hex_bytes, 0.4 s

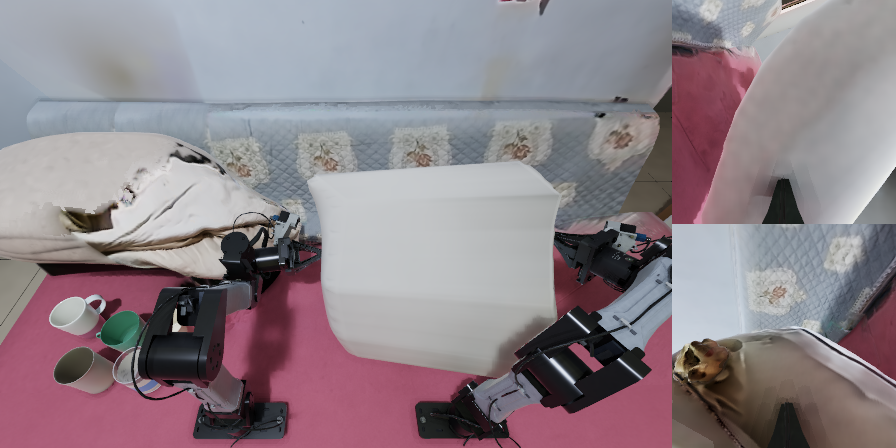R 454 522 394, -44 31 84, 22 95 -23, 0. L -38 615 412, 99 -3 12, 1 -95 -30, 0. Camera 885, 0 77 63, 100 0 0

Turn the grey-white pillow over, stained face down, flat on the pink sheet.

9AE832A027486A1916FFF91870E8E485C9107EEFFF
